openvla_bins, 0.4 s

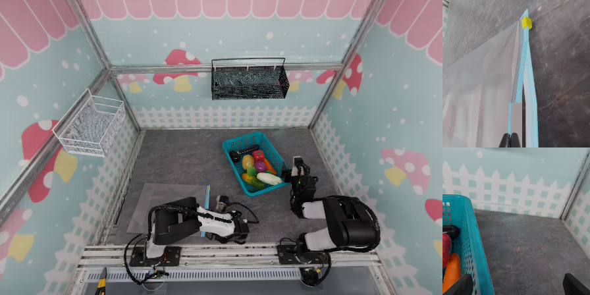R 348 78 890, 8 -70 71, 98 -6 -16, 79. L -71 295 840, -46 -18 87, 73 48 49, 1. Camera 876, 0 -63 -77

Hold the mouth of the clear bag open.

117 115 139 58 134 94 171 125 84 106 106 175 144 0
